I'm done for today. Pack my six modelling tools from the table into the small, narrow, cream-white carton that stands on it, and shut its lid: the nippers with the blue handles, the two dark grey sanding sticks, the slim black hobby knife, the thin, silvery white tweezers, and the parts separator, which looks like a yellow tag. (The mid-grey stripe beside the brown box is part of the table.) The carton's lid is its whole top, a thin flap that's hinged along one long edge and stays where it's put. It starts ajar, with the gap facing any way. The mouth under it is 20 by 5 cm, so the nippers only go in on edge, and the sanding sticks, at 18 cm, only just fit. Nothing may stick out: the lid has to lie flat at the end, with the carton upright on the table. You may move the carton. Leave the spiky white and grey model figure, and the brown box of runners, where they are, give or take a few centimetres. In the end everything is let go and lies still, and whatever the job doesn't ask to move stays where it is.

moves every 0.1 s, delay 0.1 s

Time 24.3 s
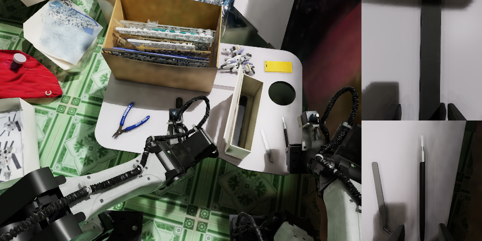C571 R572676286502589546600497501035 L495683290503589546600495503047

L503508499
L504507500
L504507500
L504507500
L504507500
L503505500
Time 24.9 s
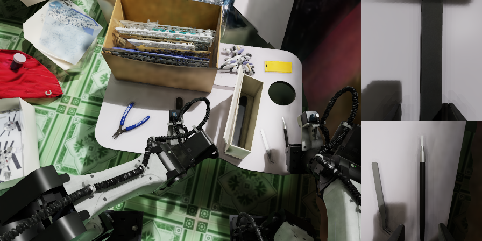C571 R572676286502589546600497501035 L495684289503589545600496502047

L501503500
L500503500
L499503499
L499503498
L498503498
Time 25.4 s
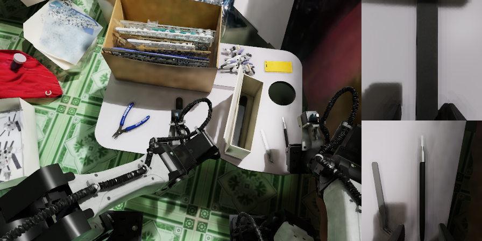C571 R572676286502589546600497501035 L496685290503588547600496502047

L498503498
L498503498498500501464
L498503498498500501464
L498501497498500501480
L499501496498500500493
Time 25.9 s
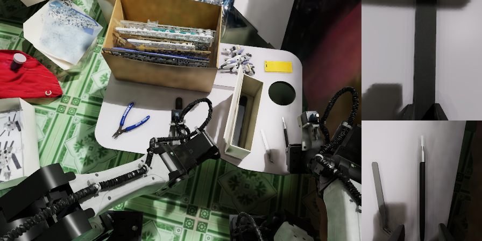C571 R572676286502589546600497501035 L496685291503588548600496501020

L499501496498500500493
L499501496498500500493
L495497494496500502490
L492493491495500504490
L494476486496503501490
L497457481498506497490
L503436473502511491490
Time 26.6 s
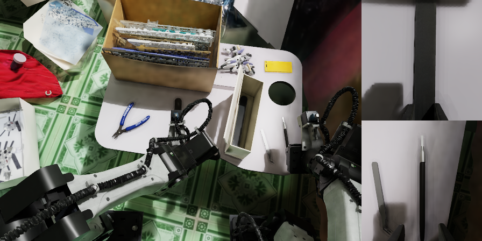C571 R572676286502589546600497501035 L495683289502588547600497501020

L509422469506514485490
L515419468505516484490
L517420470503516486490
L524425478501514491490
L528429482499513494490
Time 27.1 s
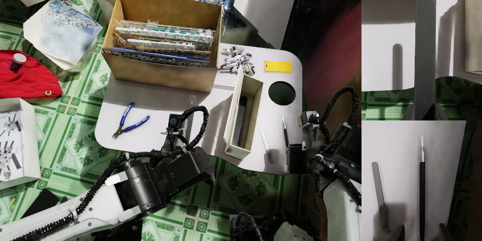C571 R572676286502589546600497501035 L500656279527582551596479482020

L533438488497511498490
L536448493495509501490
L539465499493507506490
L540476503492505509490
L537492507491503512490
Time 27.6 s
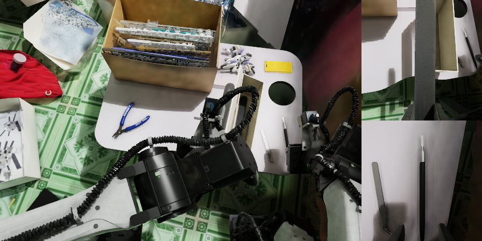C571 R572676286502589546600497501035 L518637278534582546593477472020

L533503510490502513490
L524515511490500514490
L518521512490499514490
L510521513491497513490
L506519514492497511490
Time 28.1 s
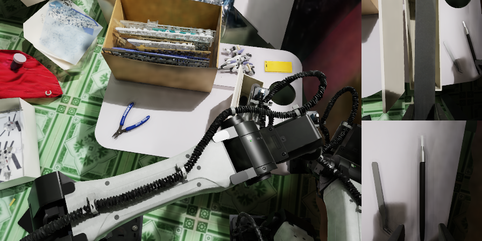C571 R572676286502589546600497501035 L534645284518591537596492473020

L502510511494497507490
L501502509496498504490
L499493505
L498489502
L496488500
